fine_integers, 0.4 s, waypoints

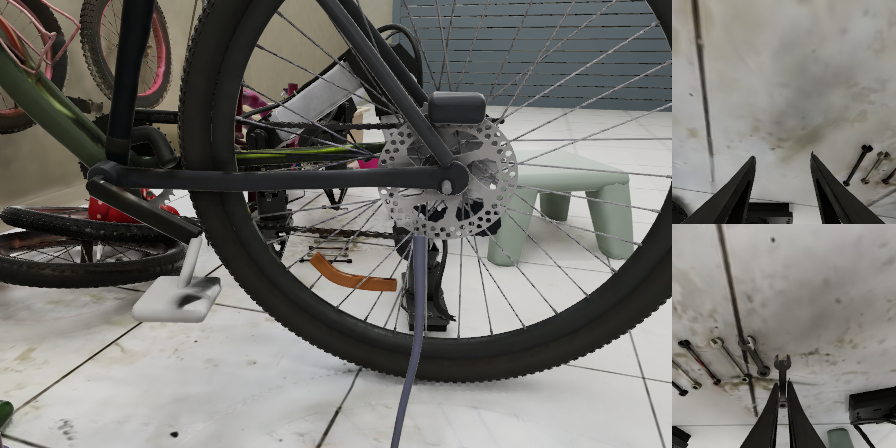R 180 -112 72, 0 -2 -100, -26 -96 2, 7. L 284 232 60, -3 0 -100, 0 -100 0, 55. Camera 118 1237 470, 4 -95 -32, -100 -5 0
18021,-11200,7208,30891,-4156,2,702,28425,23191,5986,-31384,61,428,5460

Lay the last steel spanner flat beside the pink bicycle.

17469,-10590,3727,31310,-154,-186,0,28607,23194,6287,-31397,4,225,5556
